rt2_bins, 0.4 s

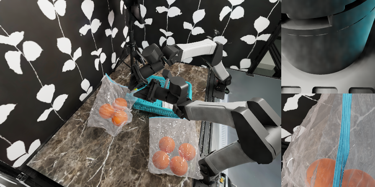R 431 178 211, 69 49 -53, -12 -65 -75, 7. L 394 187 207, 100 -3 -5, -6 -64 -76, 6. Camera 169 593 677, 31 -64 -70, -90 -45 0

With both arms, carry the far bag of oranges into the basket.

0 124 98 139 128 131 146 255 123 94 139 129 129 145 255
